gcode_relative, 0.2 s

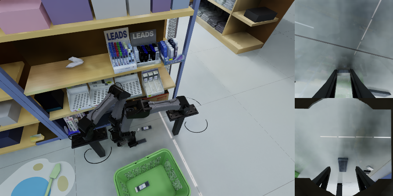R 10 49 46, 2 -24 -97, 100 6 1, 64. L 104 158 15, -9 1 -100, 30 -95 -3, 31. Camera -455 80 1191, 59 -18 -79, -29 -96 0

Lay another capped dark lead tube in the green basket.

T1 G91 G1 X0.1 Y-0.1 Z-0.5 A0.1 B0.1 C0.0 S64.4
T2 G91 G1 X0.0 Y0.0 Z0.0 A0.0 B0.0 C0.0 S0.0
